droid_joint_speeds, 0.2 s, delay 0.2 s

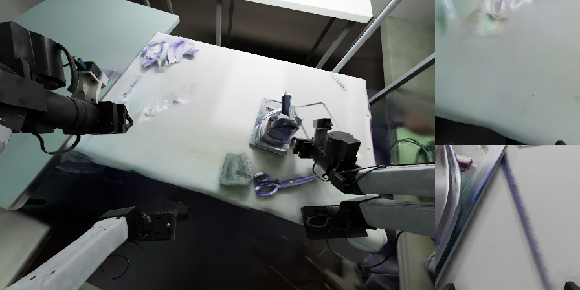R joints 9 84 4 41 10 7, 284 -293 14, 79 -5 -61, -5 -100 0, 78. L joints 6 67 67 -67 2 5, 258 329 214, 41 0 -91, 1 -100 0, 70. Camera 38 78 562, 39 -3 -92, -4 -100 2

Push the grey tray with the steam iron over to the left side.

[0.09, -0.06, 0.05, -0.06, -0.41, -0.04, 0.16, 0.00, 0.00, 0.00, 0.00, 0.00, 0.00, 0.26]
